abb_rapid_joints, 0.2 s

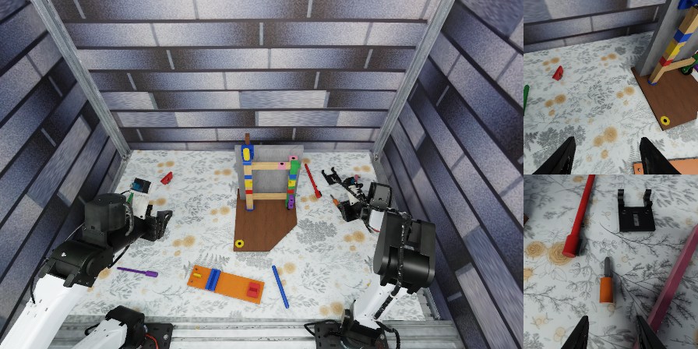R joints -17 100 51 0 -24 -28, 420 -366 47, 68 21 -70, 32 -95 2, 45. L joints -17 46 55 -43 1 1, 258 226 262, 79 -25 -57, -30 -95 0, 60. Camera -122 -53 875, 64 0 -77, 0 -100 0
T_ROB_R: MoveAbsJ [-17.5,100.4,50.7,0.1,-23.9,-27.9], vmax, fine, tool0;
T_ROB_R: g_MoveTo 44.9;
T_ROB_L: MoveAbsJ [-16.6,45.6,54.7,-43.2,0.6,0.7], vmax, fine, tool0;
T_ROB_L: g_MoveTo 60.0;

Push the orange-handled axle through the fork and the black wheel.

T_ROB_R: MoveAbsJ [-17.5,101.0,51.2,-0.6,-25.1,-27.8], vmax, fine, tool0;
T_ROB_R: g_MoveTo 45.6;
T_ROB_L: g_MoveTo 61.2;
